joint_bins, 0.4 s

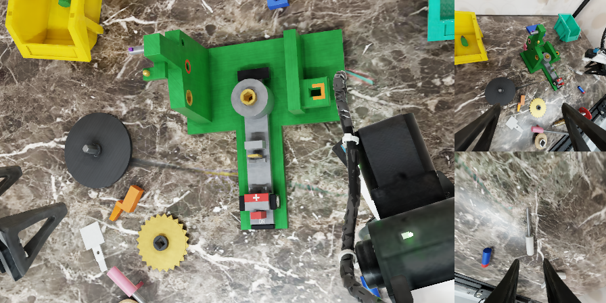R joints 20 93 63 -58 1 -21, 267 -207 64, 4 0 -100, 66 -75 2, 37. L joints -7 64 57 -45 25 5, 284 205 206, 52 -48 -71, -42 -87 28, 94. Camera 299 -189 692, 7 32 -95, 3 -95 -32

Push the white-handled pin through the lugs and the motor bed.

128 129 128 129 129 127 101 128 128 128 128 128 128 255
